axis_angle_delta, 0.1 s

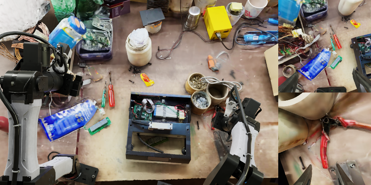R 344 -296 53, 29 16 -94, -3 -98 -17, 39. L 266 274 308, 46 -1 -89, -1 -100 1, 92. Camera 19 -42 1019, 35 10 -93, 27 -96 0

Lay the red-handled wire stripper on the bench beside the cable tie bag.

right position: 0.3 0.4 -0.4; rotation: 0.89 -0.19 0.41 1.1; gripper: 3.8
